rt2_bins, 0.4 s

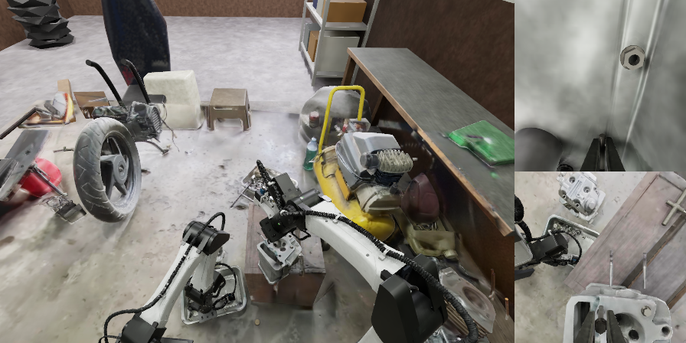R 306 -26 470, 24 35 -91, 65 -75 -12, 10. L 189 196 15, 5 2 -100, -92 -40 -5, 5. Camera -84 -14 1118, 70 5 -71, 8 -100 1

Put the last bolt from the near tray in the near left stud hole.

0 128 128 134 127 127 132 241 128 127 180 128 128 131 255
